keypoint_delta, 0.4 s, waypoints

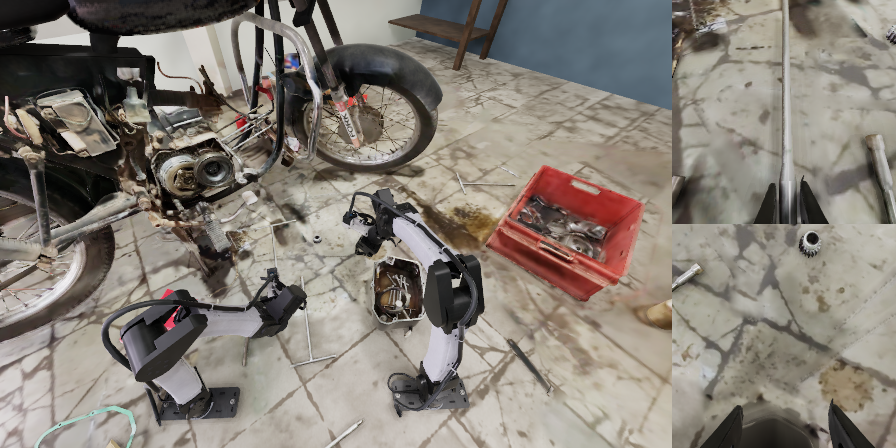R 83 722 529, -40 88 24, 48 -3 88, 55. L -198 829 420, -19 58 79, 97 0 23, 14. Camera 872, 0 76 65, 100 0 0

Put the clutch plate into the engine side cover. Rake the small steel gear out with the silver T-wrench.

R454521529492496518520499514 L498528499485504494511503500
